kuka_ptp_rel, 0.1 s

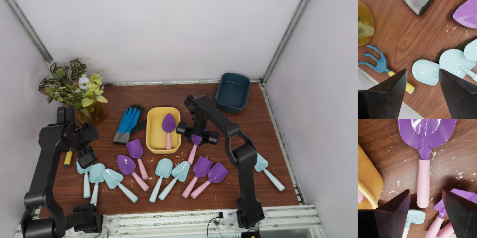R joints 25 122 101 -79 -11 45, 318 -119 75, -24 9 -97, -36 -93 0, 39. L joints 6 74 68 -66 0 63, 268 338 175, 30 4 -95, -80 -53 -27, 37. Camera -111 -21 967, 53 -3 -84, -3 -100 1

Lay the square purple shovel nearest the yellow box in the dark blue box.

R: PTP_REL {A1 0.00, A2 0.13, A3 -0.01, A4 0.20, A5 -0.01, A6 0.00}
R: GRIP(38.7)
L: GRIP(37.4)
